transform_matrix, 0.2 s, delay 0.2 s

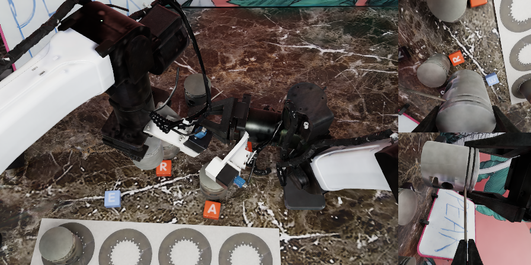R 341 20 155, 21 98 -1, -12 4 99, 2. L 291 107 156, -1 2 -100, -93 37 2, 58. Camera 5 0 713, 48 2 -88, 1 -100 -2
right matrix: -0.969 -0.119 0.214 0.341 0.211 0.041 0.977 0.020 -0.125 0.992 -0.014 0.155; gripper: 0.002
left matrix: -0.367 -0.930 -0.014 0.291 -0.930 0.367 0.017 0.107 -0.011 0.019 -1.000 0.156; gripper: 0.058

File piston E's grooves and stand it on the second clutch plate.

right matrix: -0.975 -0.066 0.213 0.342 0.211 0.027 0.977 0.019 -0.071 0.997 -0.012 0.155; gripper: 0.000
left matrix: -0.366 -0.931 -0.012 0.291 -0.931 0.365 0.016 0.107 -0.010 0.016 -1.000 0.157; gripper: 0.017
